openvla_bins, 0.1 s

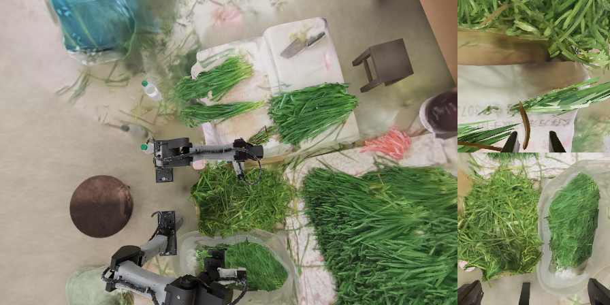R -13 400 832, 44 4 90, 6 100 -8, 93. L 33 16 1119, -3 8 100, -98 18 -5, 28. Camera 1439, 1 -8 -100

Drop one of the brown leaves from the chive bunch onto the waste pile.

128 128 128 128 128 128 255 128 128 130 128 128 128 75
